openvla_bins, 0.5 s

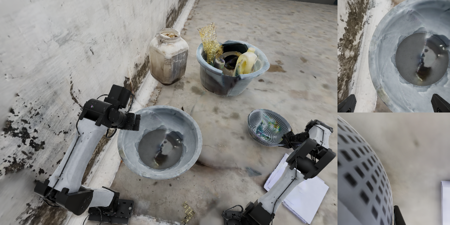R 655 189 964, -26 40 88, 40 87 -28, 7. L -184 46 709, 1 19 98, 100 8 -2, 95. Camera 895, 3 -64 -77

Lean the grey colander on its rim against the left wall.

127 129 127 127 128 128 0 128 128 128 128 128 128 255
